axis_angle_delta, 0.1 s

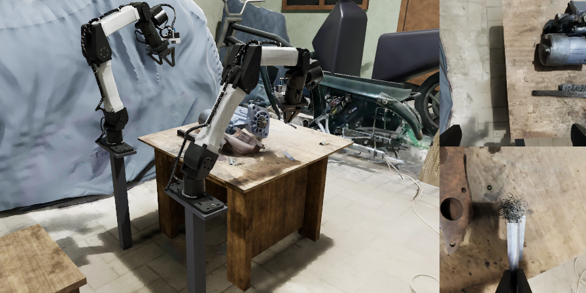R 455 -215 140, 14 31 -94, 93 -37 1, 6. L 280 326 304, 48 -1 -88, 2 -100 2, 94. Camera -527 -1066 509, 58 74 -35, 78 -62 0

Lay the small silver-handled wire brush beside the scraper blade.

right position: 2.4 -0.1 -4.0; rotation: 0.13 0.30 -0.94 3.6; gripper: 0.0
left position: 0.0 0.0 0.0
